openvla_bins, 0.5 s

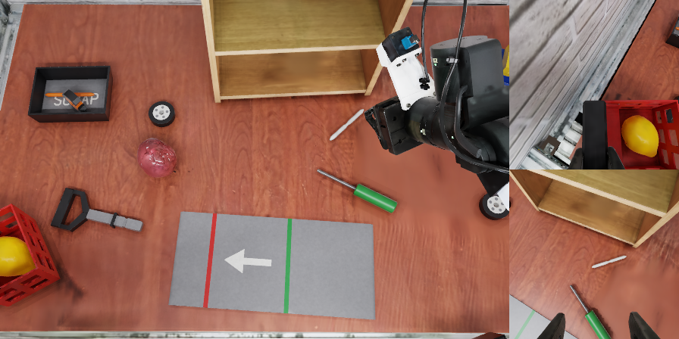R 192 -87 688, -27 -25 93, 91 -39 16, 50. L -489 136 628, -34 -28 90, 86 -47 18, 18. Camera 855, 0 -37 -93

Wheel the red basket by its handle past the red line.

128 128 128 128 128 128 138 129 127 129 128 128 128 0
